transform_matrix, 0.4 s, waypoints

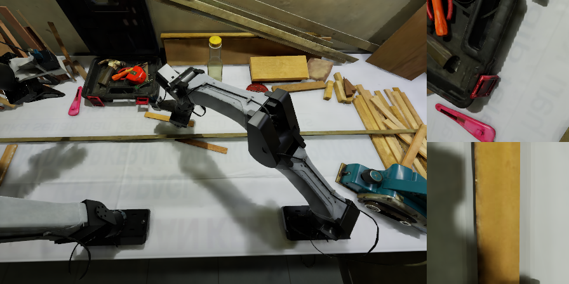R 366 140 15, 8 32 -95, 97 -25 0, 50. L 369 459 204, 45 -13 -88, -84 -38 -38, 35. Camera 63 10 539, 36 -1 -93, -2 -100 0
right matrix: 0.233 0.969 0.080 0.366 0.916 -0.246 0.317 0.140 0.327 0.000 -0.945 0.015; gripper: 0.050
left matrix: 0.288 -0.843 0.454 0.369 -0.915 -0.382 -0.129 0.459 0.282 -0.378 -0.882 0.204; gripper: 0.035

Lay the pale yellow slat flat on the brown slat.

right matrix: 0.232 0.969 0.082 0.367 0.915 -0.246 0.319 0.141 0.329 0.001 -0.944 0.015; gripper: 0.011
left gripper: 0.036
